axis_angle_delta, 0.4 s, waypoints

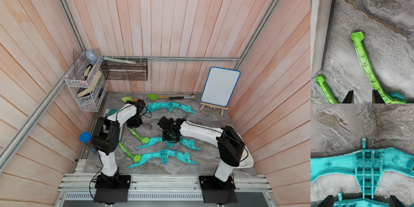R 248 -38 85, 24 3 -97, -3 -100 -4, 63. L 325 216 89, 3 18 -98, 35 -92 -16, 22. Camera -128 67 886, 65 -1 -76, 0 -100 1

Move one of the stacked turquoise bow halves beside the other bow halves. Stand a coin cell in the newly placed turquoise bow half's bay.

right position: 15.1 -2.2 0.2; rotation: -0.37 -0.90 -0.24 5.5; gripper: 6.4
left position: 3.1 2.6 0.5; rotation: 0.11 0.31 -0.95 31.8; gripper: 2.1
